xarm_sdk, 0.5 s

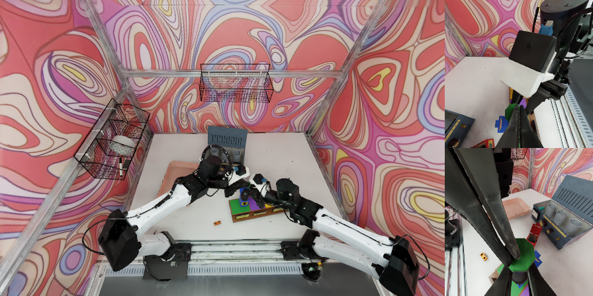R 208 -48 200, 50 79 -36, 84 -54 -1, 20. L 202 -37 254, 7 -93 -37, -100 -8 -1, 0. Camera -121 64 886, 64 -1 -77, -1 -100 0
right.set_servo_cartesian([208.1, -48.1, 200.5, -178.3, -68.7, 55.9])
right.set_gripper_position(185)
left.set_servo_cartesian([202.2, -37.4, 253.7, -178.3, -68.6, -87.3])
left.set_gripper_position(0)

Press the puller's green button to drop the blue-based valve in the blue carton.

right.set_servo_cartesian([208.1, -48.0, 200.3, -178.7, -69.1, 56.3])
right.set_gripper_position(31)
left.set_servo_cartesian([205.9, -34.5, 218.3, -184.4, -65.0, -80.2])
